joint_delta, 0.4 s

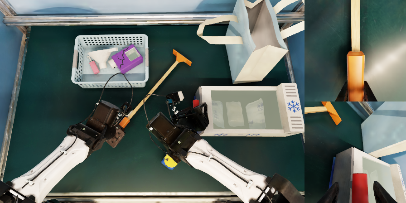R joints 48 102 63 -34 60 16, 347 -148 121, 74 -48 -47, 1 -69 72, 54. L joints -27 95 50 -26 5 11, 293 138 30, 26 -21 -94, -64 -77 0, 22. Camera 150 -1 853, 29 1 -96, 0 -100 -1

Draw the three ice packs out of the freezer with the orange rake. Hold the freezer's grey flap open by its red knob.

R501491505508511495446 L499512501501493501478
